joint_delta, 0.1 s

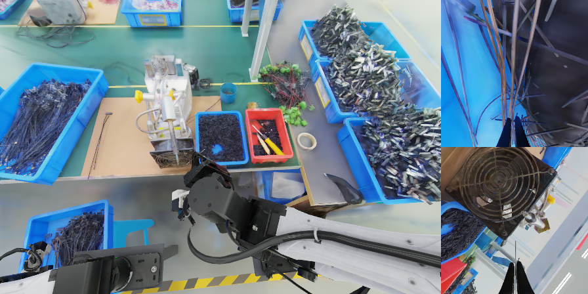R joints 63 72 24 21 38 -106, 244 19 149, 87 35 -35, 7 62 78, 1. L joints 93 154 70 -9 0 81, -19 565 -231, -1 -4 -100, 20 -98 4, 3. Camera 59 -7 565, 45 -8 -89, -9 -100 4

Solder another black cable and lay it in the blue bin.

R500500500500500500499 L513522529501506512497
